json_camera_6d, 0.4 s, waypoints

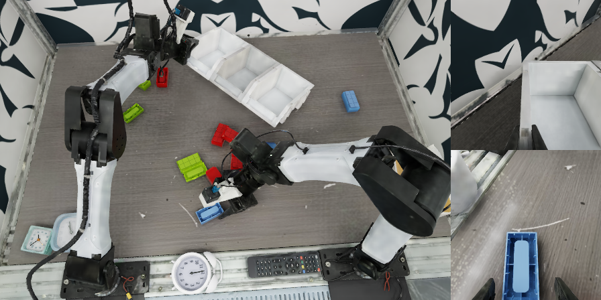R -19 141 754, -64 60 47, -46 -80 38, 55. L -95 -326 900, 61 -41 68, 75 58 -32, 11. Camera 771, 0 -43 -90
{"right": {"position": [-0.019, 0.141, 0.754], "rotation": [-0.607, -0.029, -0.794, -0.464, -0.798, 0.384], "gripper": 0.055}, "left": {"position": [-0.095, -0.326, 0.900], "rotation": [0.263, -0.702, -0.662, 0.751, 0.579, -0.316], "gripper": 0.011}}

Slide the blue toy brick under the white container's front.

{"right": {"position": [-0.022, 0.147, 0.763], "rotation": [-0.618, -0.028, -0.786, -0.464, -0.794, 0.393], "gripper": 0.054}, "left": {"position": [-0.096, -0.327, 0.899], "rotation": [0.262, -0.702, -0.662, 0.753, 0.578, -0.314], "gripper": 0.000}}
